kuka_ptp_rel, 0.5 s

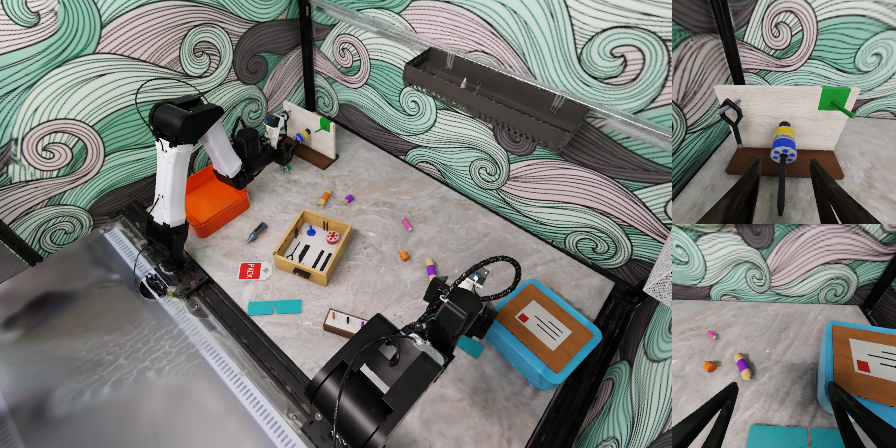R joints -1 84 22 38 -9 -1, 381 -288 114, 91 13 -39, 13 -99 -4, 95. L joints 13 120 40 72 4 1, 484 394 99, 98 13 -13, 13 -99 0, 52. Camera -96 -360 821, 46 44 -77, 69 -72 0

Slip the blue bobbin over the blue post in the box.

L: PTP_REL {A1 0.49, A2 2.26, A3 4.09, A4 -2.09, A5 1.35, A6 0.14}
L: GRIP(53.6)
